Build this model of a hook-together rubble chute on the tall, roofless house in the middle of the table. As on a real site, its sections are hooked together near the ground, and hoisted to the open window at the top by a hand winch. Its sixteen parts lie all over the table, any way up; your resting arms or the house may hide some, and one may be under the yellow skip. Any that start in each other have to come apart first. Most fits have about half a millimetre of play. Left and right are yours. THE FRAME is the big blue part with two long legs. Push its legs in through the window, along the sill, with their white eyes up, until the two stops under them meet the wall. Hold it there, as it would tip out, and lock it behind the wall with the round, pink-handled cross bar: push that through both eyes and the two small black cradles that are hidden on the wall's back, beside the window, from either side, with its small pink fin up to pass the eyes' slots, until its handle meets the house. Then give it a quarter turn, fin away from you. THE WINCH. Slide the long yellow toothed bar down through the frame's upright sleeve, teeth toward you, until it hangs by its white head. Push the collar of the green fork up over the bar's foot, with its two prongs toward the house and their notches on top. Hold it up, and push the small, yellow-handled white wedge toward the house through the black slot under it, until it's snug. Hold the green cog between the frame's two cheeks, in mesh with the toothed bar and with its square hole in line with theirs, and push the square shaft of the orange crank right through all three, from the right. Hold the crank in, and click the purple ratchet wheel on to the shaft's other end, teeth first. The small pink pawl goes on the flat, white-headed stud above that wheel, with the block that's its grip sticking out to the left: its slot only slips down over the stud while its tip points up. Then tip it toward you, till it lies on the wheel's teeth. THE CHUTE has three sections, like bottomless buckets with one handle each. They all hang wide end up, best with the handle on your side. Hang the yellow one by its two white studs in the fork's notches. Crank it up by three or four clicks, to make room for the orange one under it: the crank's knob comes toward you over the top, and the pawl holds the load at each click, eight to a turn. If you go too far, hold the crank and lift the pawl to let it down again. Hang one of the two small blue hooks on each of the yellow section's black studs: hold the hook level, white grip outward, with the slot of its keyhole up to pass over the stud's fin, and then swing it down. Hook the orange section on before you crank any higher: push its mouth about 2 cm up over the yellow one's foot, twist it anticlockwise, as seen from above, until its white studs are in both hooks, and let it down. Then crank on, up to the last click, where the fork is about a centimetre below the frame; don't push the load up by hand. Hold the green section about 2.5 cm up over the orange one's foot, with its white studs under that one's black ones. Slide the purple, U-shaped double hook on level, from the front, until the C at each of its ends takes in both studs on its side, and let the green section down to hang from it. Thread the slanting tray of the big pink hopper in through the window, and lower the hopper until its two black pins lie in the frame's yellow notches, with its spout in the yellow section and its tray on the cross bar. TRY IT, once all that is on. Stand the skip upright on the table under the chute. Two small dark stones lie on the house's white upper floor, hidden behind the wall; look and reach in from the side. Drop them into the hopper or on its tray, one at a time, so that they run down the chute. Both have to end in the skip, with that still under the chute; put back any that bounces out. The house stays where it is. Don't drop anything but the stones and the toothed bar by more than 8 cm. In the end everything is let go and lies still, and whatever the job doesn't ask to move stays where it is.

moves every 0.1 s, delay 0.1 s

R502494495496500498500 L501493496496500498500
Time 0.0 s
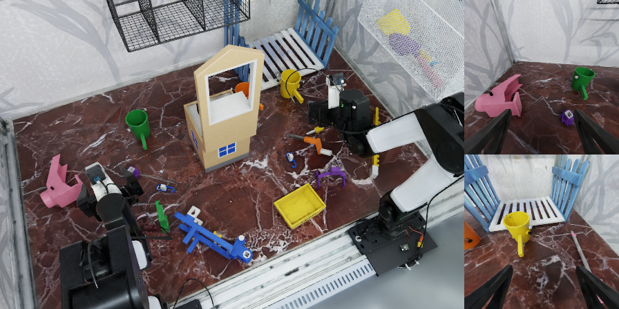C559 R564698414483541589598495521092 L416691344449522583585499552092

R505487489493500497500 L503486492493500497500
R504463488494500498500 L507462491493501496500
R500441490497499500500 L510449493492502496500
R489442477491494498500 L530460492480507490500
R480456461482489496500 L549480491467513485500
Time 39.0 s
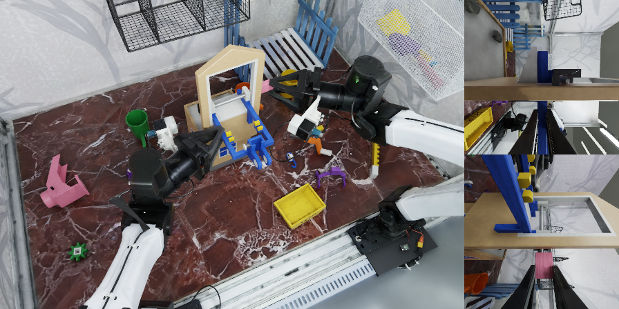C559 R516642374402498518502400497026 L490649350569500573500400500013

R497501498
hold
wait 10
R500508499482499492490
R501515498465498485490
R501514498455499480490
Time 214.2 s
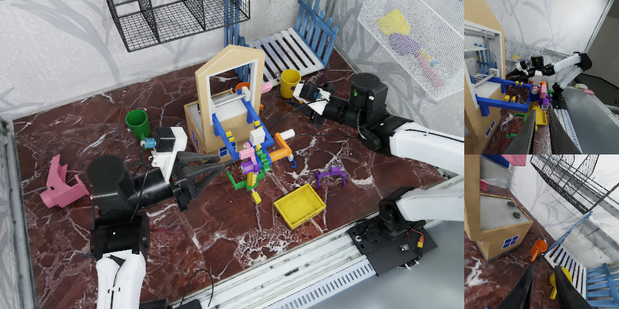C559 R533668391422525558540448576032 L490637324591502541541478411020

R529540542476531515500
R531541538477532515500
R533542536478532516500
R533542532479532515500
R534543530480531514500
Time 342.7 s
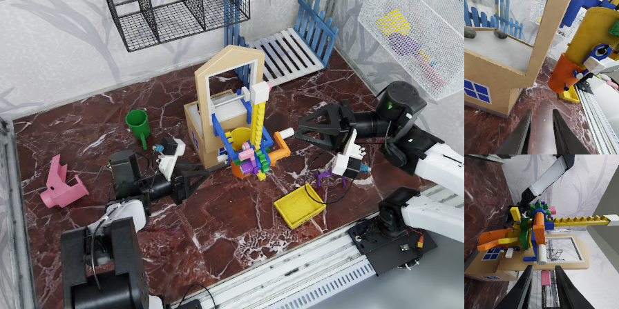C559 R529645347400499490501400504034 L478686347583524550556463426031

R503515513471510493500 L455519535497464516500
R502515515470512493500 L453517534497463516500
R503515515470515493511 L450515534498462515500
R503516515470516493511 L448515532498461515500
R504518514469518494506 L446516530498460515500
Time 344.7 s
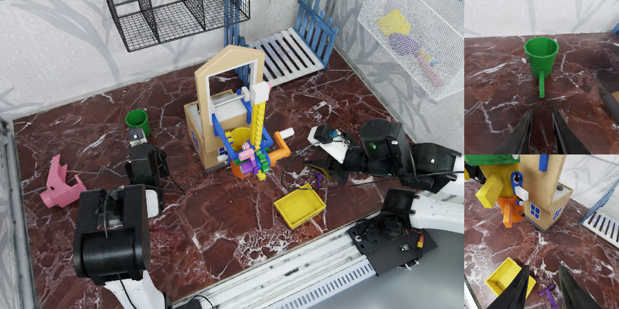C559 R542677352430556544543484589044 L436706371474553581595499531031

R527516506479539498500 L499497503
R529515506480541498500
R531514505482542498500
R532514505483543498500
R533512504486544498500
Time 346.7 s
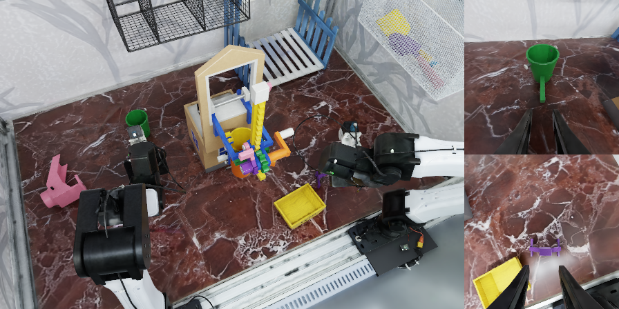C559 R564693351498586551600500505044 L435704372473551582595499532031

hold
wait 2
R498503500499499501500 L500501502501500500500
R496506500498499502500 L499501506502499501500
R494512504498498502500 L496504511
R493517507498497502500 L494504516
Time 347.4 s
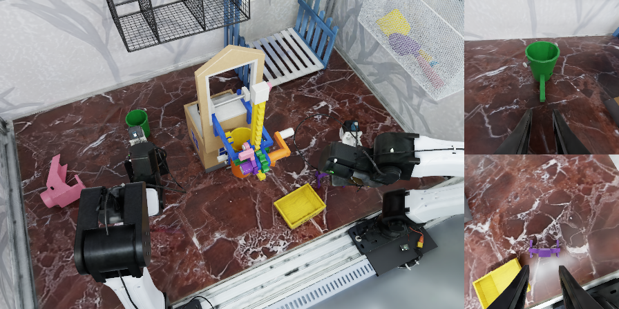C559 R564693352498586552600500504044 L435706373473552581595499532031

R494522508498497501500 L492503518
R494523507498496501500 L491502518503500501500
R494522505498496501500 L492501517
R495521504498497501500 L492501515
R497516501497497501500 L491500509502499501500
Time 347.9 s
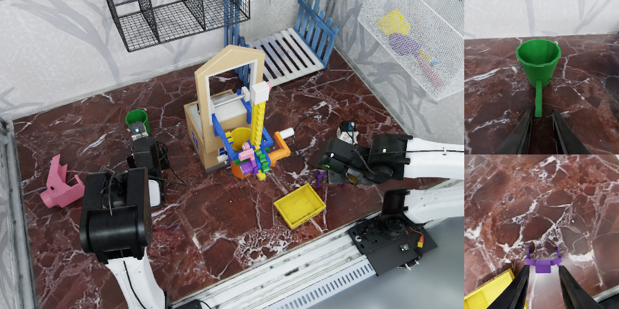C559 R565699356500585552600499502044 L435710379473551582595499532031

R499511499497498500500 L492499503
R498508497497498501500 L493497500
R497507496497498501500 L493496500
R497507496497498501494 L493496500501499501495
R497507495497498501494 L494496500501499501495
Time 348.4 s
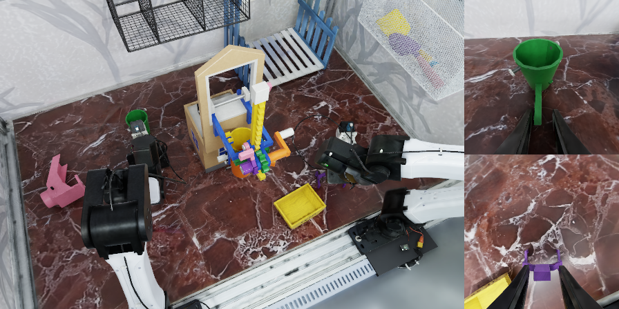C559 R565701356500585552600498502043 L434711380473551582595499532031

R497506496497497501491 L494496500501499501490
R497505496498498501494 L495496500501499501493
R498504497498498501464 L497496500501499501475
R498502498499499501467 L498496501501500501479
R500501499500499500480 L499496501501500501492
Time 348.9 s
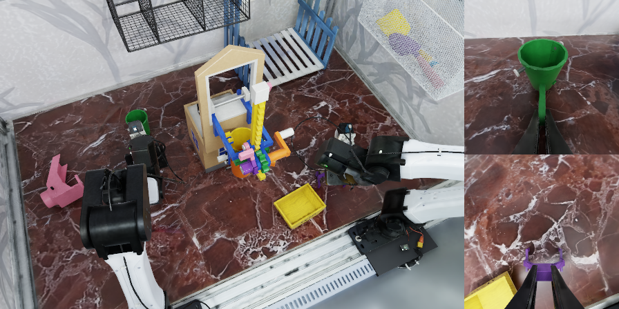C559 R565702356499586550600499503021 L433711380472551581594499533008

R500501499500499500480 L500497501501500500492
R501501499500500500480 L500497501501500500492
R504494498499500498490 L500492499500500500492
R508487497498500496490 L500487497498500500492
R504478498499500498490 L500476499500500500492
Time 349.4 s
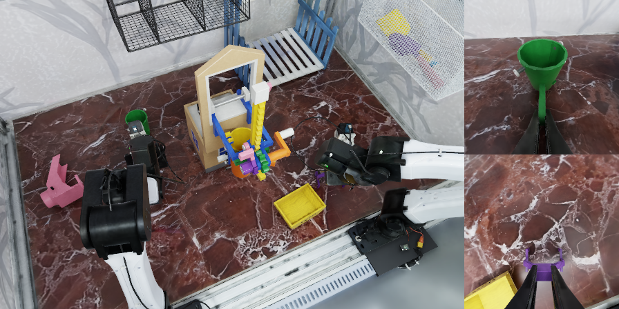C559 R565702356499587550600499504021 L433711380472552581594499533008

R499470501500500500490 L500466502502500500492
R497474502 L500473503
R499483502 L500485501
R503492500 L500498498
R502493500 L500503497
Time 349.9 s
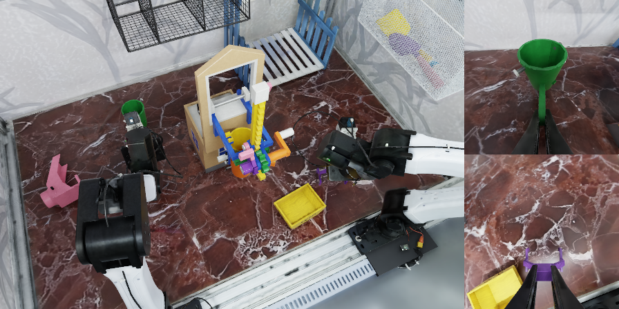C559 R564696355498587549600499504021 L433701381472549583594498533009

R501493501 L500501498
R500493501
R500493502
R499494502 L500497500
R500496502 L500496501
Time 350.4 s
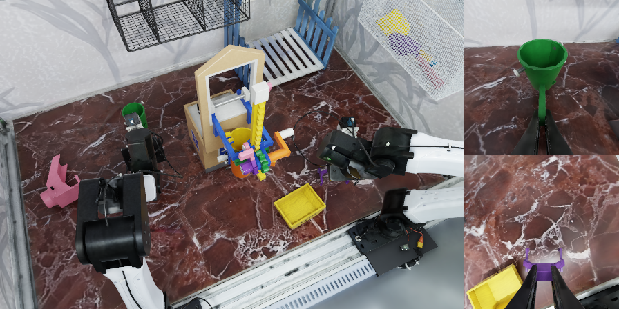C559 R565695355499587549600499504021 L433703380472551581594499533009

R500498501 L500495501
L500496501
L500497501
hold
hold
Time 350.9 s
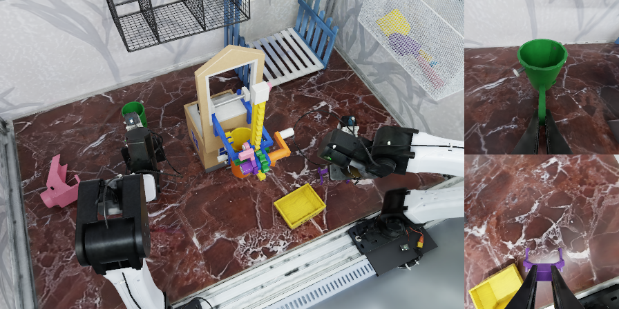C559 R565694355499587549600499504021 L433702380472551582594499533009

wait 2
R501497505507495494490
R501495509513490487490
R498493509517483480490
R497494509519479475490
R495493507520476473490
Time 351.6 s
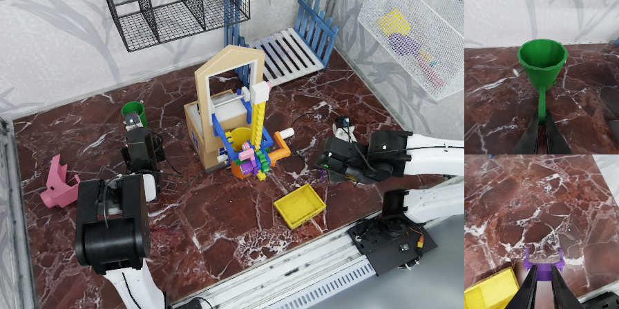C559 R564693357502581559598487515021 L433702380472551582594499533009

R494492506520475473490
R493493503518474472490
R494495502517473470490
R494496499515473469490
R494497498514473469490
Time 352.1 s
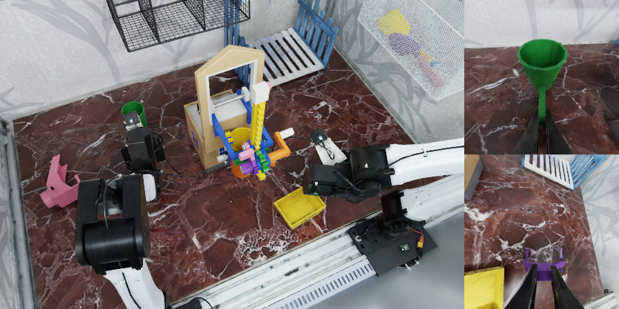C559 R558690357501566575579453539021 L433702380472551582594499533009

R495499497512476470490
R495500496511478472490
R496501496510480474490
R497500495509481475490
R498500496508482475490 L499499500
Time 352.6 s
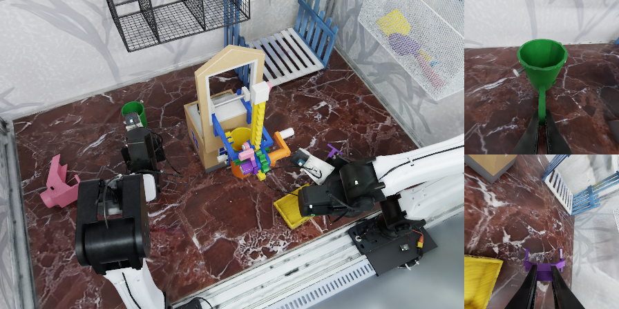C559 R553689354495556583548428551021 L433702380472551582594499533009

R498501495507482475490 L498498500501499500492
R497500495507482475490 L509498490501499501492
R496500494507482475490 L520498480500500502492
R495500493506482474490 L534501463498502502492
R494499493506483473490 L543506451496503503492
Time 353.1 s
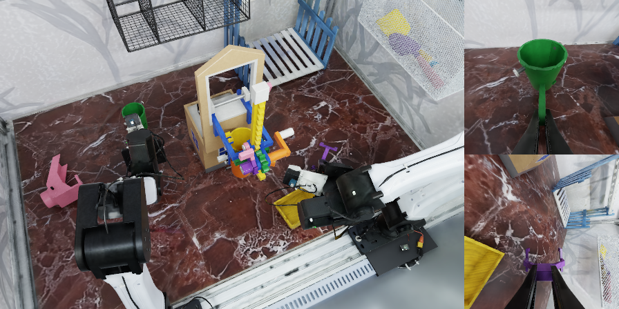C559 R550688351490551585516416552021 L435701377472550582595499532009

R492498491506481471490 L544509445496502503492
R490497490506480469490 L540511443495501503492
R490498489507478466490 L534512446495500503492
R489497489508477463490 L529513447495500504492
R489498488509475462490 L523516450494500504492
